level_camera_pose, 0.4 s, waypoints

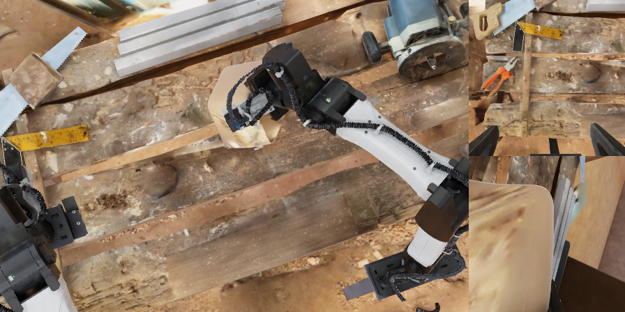R 32 1063 481, -53 71 46, -45 -70 56, 3. L -325 987 196, -16 87 46, 94 -1 34, 94. Camera 1299, 0 95 30, 100 0 0
R508766370447571546455430556003 L419747299484587546594499534094

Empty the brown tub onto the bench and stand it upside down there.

R493767377422550537455413522000
